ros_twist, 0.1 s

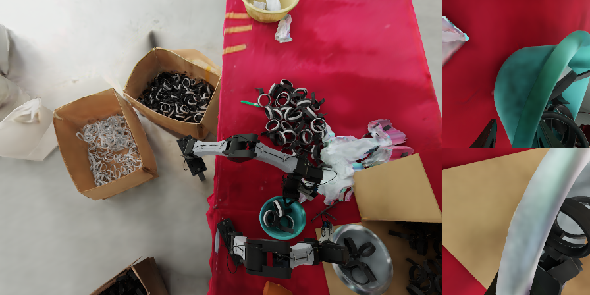R 371 -450 77, 58 -40 -71, 60 -38 70, 21. L 301 -182 68, -36 -56 -75, -47 -59 66, 43. Camera 0 -114 1103, 13 27 -95, 90 -44 0

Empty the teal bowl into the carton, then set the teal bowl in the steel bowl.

right_twist: {linear: {x: 0.000, y: 0.000, z: 0.000}, angular: {x: 0.00, y: 0.00, z: 0.00}}
right_gripper: {position: 0.000}
left_twist: {linear: {x: -0.001, y: 0.003, z: -0.006}, angular: {x: 0.02, y: 0.02, z: 0.00}}
left_gripper: {position: 0.043}
